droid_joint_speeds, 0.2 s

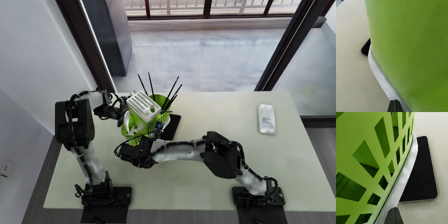R joints 78 131 104 -56 55 97, 233 112 90, 81 -10 -57, -28 -94 -22, 0. L joints 6 111 69 -58 62 91, 325 197 95, 2 -88 -47, -98 -10 16, 0. Camera -159 33 875, 55 3 -83, 1 -100 -3

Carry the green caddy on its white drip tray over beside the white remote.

[0.12, -0.40, -0.64, 0.05, 0.05, 0.21, 1.00, -0.33, -0.40, -0.47, 0.78, 0.14, -0.68, 1.00]
